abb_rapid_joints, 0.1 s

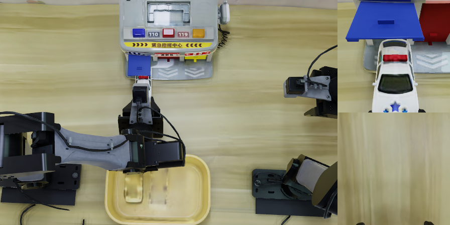R joints -21 74 60 -84 -19 -113, 176 -313 138, -1 37 -93, 100 1 -1, 54. L joints -83 96 42 -27 -59 -80, 181 64 59, 87 2 -50, 3 -100 0, 38. Camera -87 -10 1053, 24 1 -97, 4 -100 0
T_ROB_R: MoveAbsJ [-21.5,73.8,60.0,-84.2,-19.4,-113.0], vmax, fine, tool0;
T_ROB_R: g_MoveTo 53.6;
T_ROB_L: MoveAbsJ [-83.2,96.2,42.5,-27.1,-59.1,-80.2], vmax, fine, tool0;
T_ROB_L: g_MoveTo 38.0;

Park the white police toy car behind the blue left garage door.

T_ROB_R: g_MoveTo 54.2;
T_ROB_L: MoveAbsJ [-80.9,95.7,39.6,-20.3,-59.0,-74.4], vmax, fine, tool0;
T_ROB_L: g_MoveTo 0.0;
